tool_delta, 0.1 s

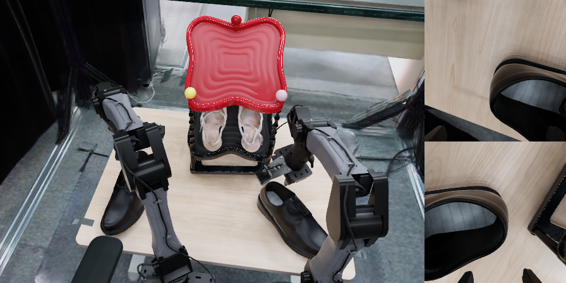R 219 841 644, -16 97 18, -45 -23 86, 46. L -229 842 752, 14 96 24, 7 23 -97, 92. Camera 974, 1 73 68, 100 -1 0

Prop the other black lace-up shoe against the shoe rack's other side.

R500500500500500500499 L500499502500500500496
